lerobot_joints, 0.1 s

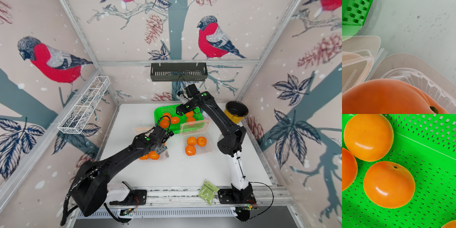R joints 29 133 143 -67 -8 -5, 485 -20 200, 39 38 -84, 59 -80 -9, 89. L joints -35 81 52 -35 -10 25, 284 135 98, 44 -12 -89, -78 -55 -31, 73. Camera -50 58 804, 64 0 -77, -1 -100 -1
{"right_j1.pos": 28.8, "right_j2.pos": 133.2, "right_j3.pos": 143.0, "right_j4.pos": -67.4, "right_j5.pos": -7.5, "right_j6.pos": -4.6, "right_grip.pos": 96, "left_j1.pos": -35.5, "left_j2.pos": 80.7, "left_j3.pos": 52.4, "left_j4.pos": -35.3, "left_j5.pos": -10.0, "left_j6.pos": 24.8, "left_grip.pos": 78}

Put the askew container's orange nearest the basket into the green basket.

{"right_j1.pos": 29.4, "right_j2.pos": 116.6, "right_j3.pos": 127.5, "right_j4.pos": -73.3, "right_j5.pos": -6.0, "right_j6.pos": 0.6, "right_grip.pos": 96, "left_j1.pos": -41.6, "left_j2.pos": 81.0, "left_j3.pos": 70.3, "left_j4.pos": -55.5, "left_j5.pos": -8.5, "left_j6.pos": 7.7, "left_grip.pos": 71}
